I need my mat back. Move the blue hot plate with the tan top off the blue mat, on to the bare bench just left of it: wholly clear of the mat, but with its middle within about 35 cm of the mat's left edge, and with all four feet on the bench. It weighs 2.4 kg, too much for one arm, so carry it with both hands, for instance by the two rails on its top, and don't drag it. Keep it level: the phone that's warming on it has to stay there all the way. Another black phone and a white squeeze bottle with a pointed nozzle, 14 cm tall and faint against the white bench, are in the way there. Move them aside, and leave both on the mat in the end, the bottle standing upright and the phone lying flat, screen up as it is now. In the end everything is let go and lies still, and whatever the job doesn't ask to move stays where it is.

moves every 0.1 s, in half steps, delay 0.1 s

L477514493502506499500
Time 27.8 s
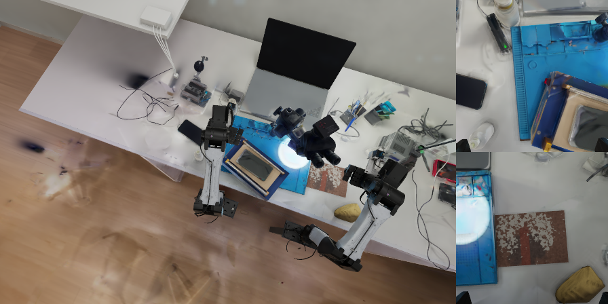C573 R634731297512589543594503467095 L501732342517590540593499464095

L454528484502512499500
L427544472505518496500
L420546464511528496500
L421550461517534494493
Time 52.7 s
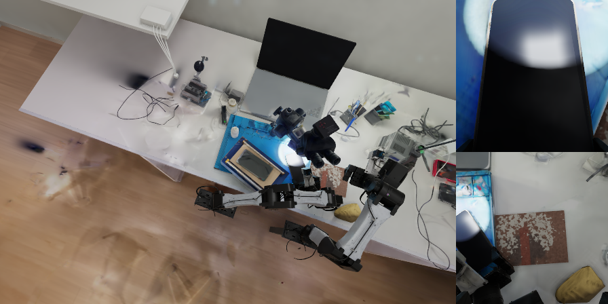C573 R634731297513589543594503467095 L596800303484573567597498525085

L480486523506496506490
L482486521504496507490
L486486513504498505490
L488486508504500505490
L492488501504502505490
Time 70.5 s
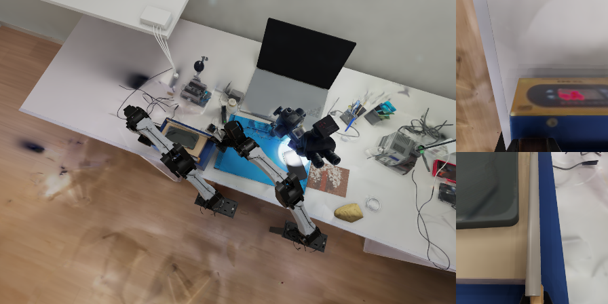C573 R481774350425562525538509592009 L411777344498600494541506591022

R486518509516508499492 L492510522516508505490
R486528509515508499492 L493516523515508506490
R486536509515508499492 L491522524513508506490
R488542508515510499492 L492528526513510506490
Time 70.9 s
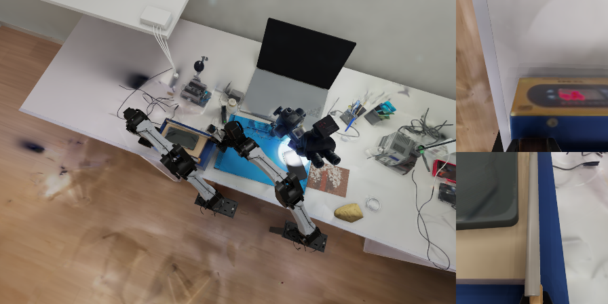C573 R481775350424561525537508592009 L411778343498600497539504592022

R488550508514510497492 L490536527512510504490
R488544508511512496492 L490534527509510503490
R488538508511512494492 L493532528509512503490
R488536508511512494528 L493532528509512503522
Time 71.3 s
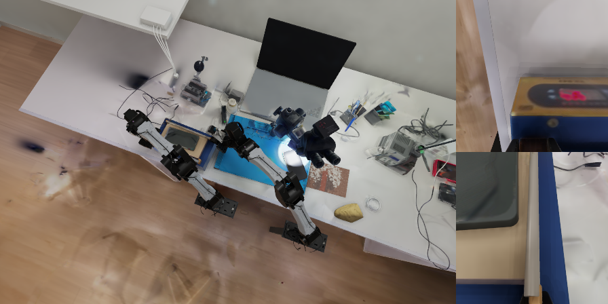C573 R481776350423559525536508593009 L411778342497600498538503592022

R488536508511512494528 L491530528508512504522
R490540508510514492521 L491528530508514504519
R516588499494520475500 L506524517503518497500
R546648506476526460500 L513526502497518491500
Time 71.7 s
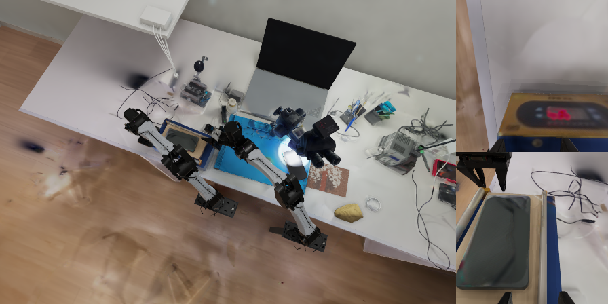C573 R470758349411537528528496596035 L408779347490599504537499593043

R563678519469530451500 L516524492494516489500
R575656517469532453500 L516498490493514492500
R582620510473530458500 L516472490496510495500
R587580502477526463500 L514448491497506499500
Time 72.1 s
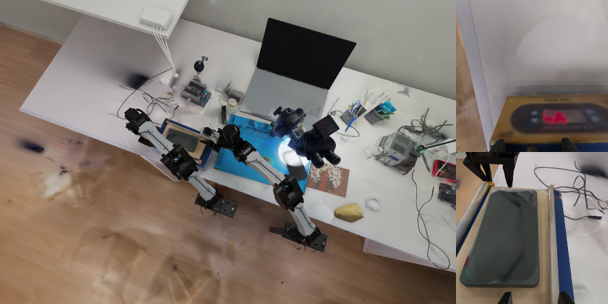C573 R473769348415546527531500595035 L409780347493600503541500591043

R585530497483522470500 L512426492501504504500
R587494490489520472500 L510412492504504511500
R586480486491518473500 L512406492505504515500
R582484485492518475500 L511402490509502520500
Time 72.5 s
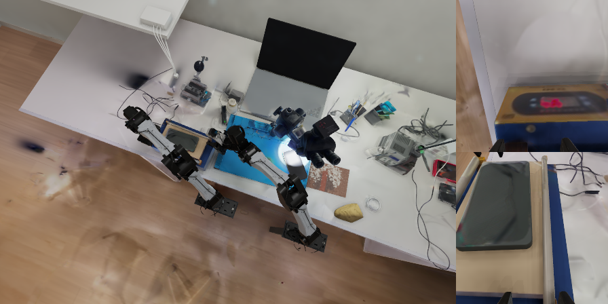C573 R481767346418549528534503594035 L410774347493600504542500591043

R577496485492516475500 L506398492513502527500
R564520489489514474500 L501416489510500524500
R551538493487514475500 L500444487504500518500
R541546497487512475500 L495466491501500510500
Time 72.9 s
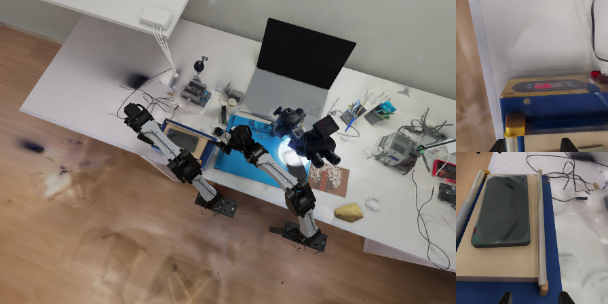C573 R485760345418548530535502594035 L412764347485598509543498590043

R539548495487512475500 L495476491499500509500
R539544497489514474500 L495476491501498508500
R539544497489514474500 L495476491501498508500
R538540500490514476500 L497478492501500508500
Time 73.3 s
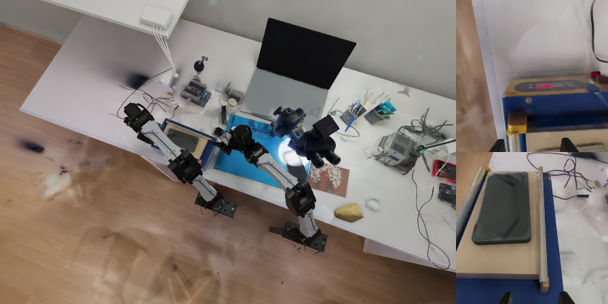C573 R486762345419550530535502594035 L411764346484598508543499590043

R534534499491512480500 L498478494502500506500
R527526499492510484500 L501482496
R520520497494506487500 L499490498
R512516498495504491500
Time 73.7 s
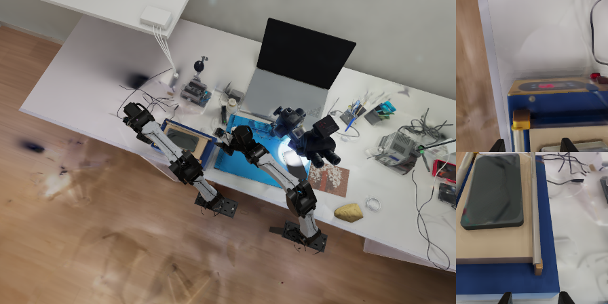C573 R489765345424556532540501592035 L411762346481598509543500590043

R505512496496502495500
R501504497
hold
R496498499
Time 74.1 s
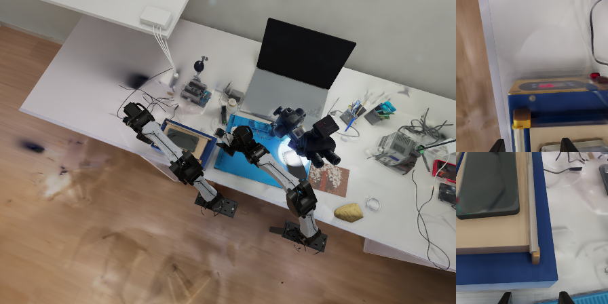C573 R491767345426559532541501591035 L411762345482598509543500590043

R496498499
R496496499
R496496499
R496498499
R496496499
R498498501
hold
hold
R496498499
R497498499
R498498501
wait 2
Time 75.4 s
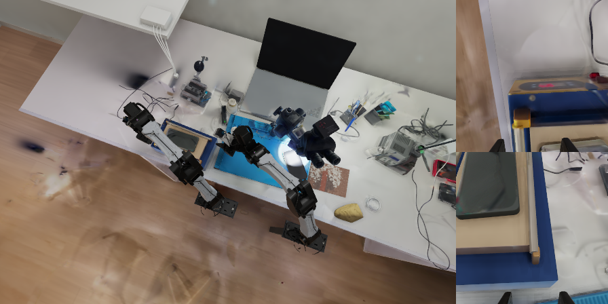C573 R491766345426559532541501591035 L411761346481598509543500590043

hold
hold
hold
hold
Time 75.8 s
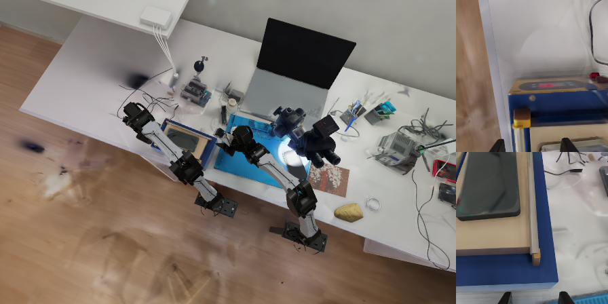C573 R490766345426559532540501591035 L411761346481598509543500590043

done
